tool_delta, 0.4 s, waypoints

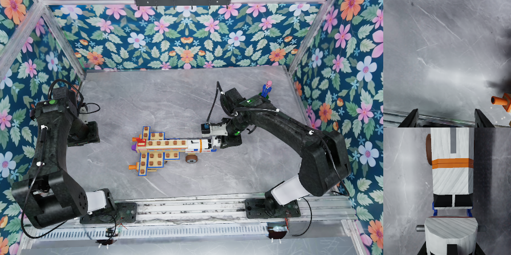R 124 747 384, -30 95 -1, -3 0 100, 39. L -366 705 362, -4 99 13, 98 1 20, 54. Camera 877, 1 86 51, 100 -1 0

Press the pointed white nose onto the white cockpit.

R497504505500500498461 L500500500500500500499
